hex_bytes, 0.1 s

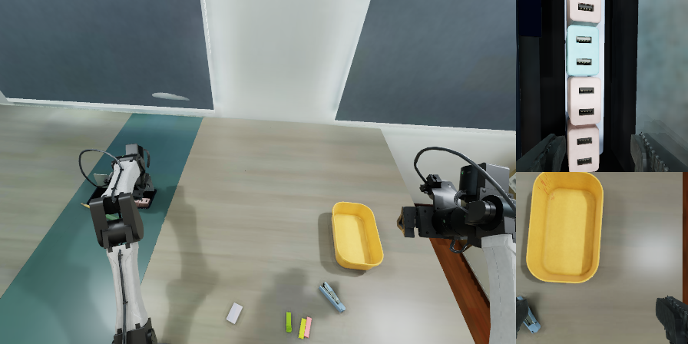R 415 524 331, 5 87 50, 100 -3 -5, 81. L -463 804 631, -36 91 21, 6 -20 98, 40. Camera 838, 2 73 69, 100 -3 0

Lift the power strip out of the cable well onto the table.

8008008008008008000007F57F58138007FA808805
